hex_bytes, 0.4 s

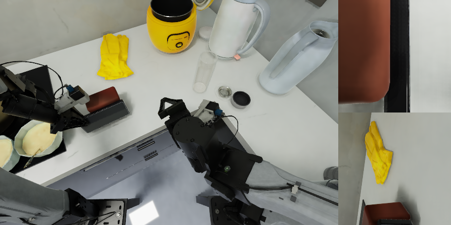R 6 409 212, -38 41 83, 35 89 -28, 92. L -284 488 213, 60 80 7, 45 -26 -85, 13. Camera 549, 1 89 46, 100 -1 0

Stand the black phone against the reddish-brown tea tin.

8008008008008008000147DB8088407F3806805FFF
